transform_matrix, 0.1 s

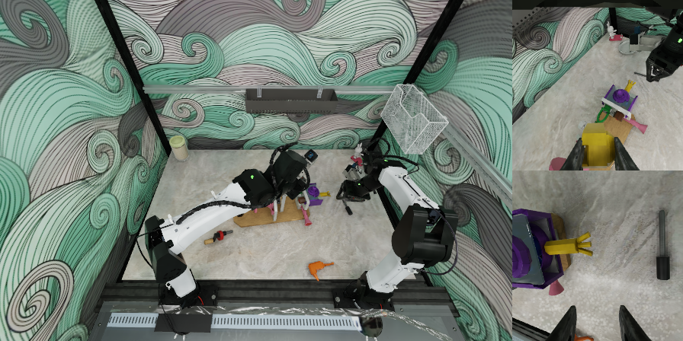R 342 -284 134, 17 33 -93, 2 -94 -33, 40. L 299 -60 330, 68 -48 -56, -69 -68 -25, 30. Camera -132 66 861, 65 1 -76, 1 -100 0
right matrix: 0.986 0.024 0.165 0.342 -0.032 -0.944 0.329 -0.284 0.164 -0.330 -0.930 0.134; gripper: 0.040
left matrix: 0.262 -0.688 0.677 0.299 -0.556 -0.681 -0.476 -0.060 0.788 -0.252 -0.561 0.330; gripper: 0.030

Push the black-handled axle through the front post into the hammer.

right matrix: 0.984 0.086 0.157 0.334 0.051 -0.976 0.211 -0.313 0.171 -0.199 -0.965 0.110
left matrix: 0.245 -0.788 0.564 0.307 -0.692 -0.550 -0.468 -0.064 0.679 -0.276 -0.680 0.304; gripper: 0.000
